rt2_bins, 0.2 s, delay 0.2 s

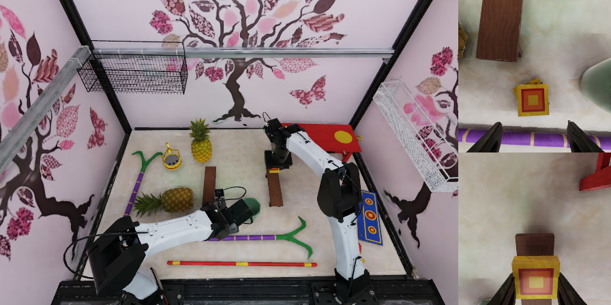R 445 -132 90, 16 0 -99, -1 -100 -1, 42. L 223 87 71, 48 2 -88, 7 -100 2, 69. Camera -118 65 880, 63 -1 -77, -1 -100 0

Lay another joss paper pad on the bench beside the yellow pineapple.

0 130 128 129 127 127 129 154 128 128 128 128 128 128 65
